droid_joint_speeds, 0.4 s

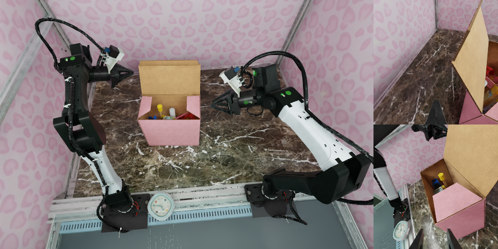R joints 18 70 69 -38 -53 -7, 257 -82 305, 20 91 -38, 83 -36 -42, 30. L joints 11 115 119 -70 65 66, 453 233 298, 34 -86 -38, -94 -35 -3, 0. Camera -164 39 869, 52 -2 -85, -8 -100 -3

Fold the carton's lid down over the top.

[-0.05, -0.14, -0.48, 0.84, -0.37, 1.37, 0.62, -0.21, -0.34, -0.40, 0.42, -0.06, -0.39, 1.00]
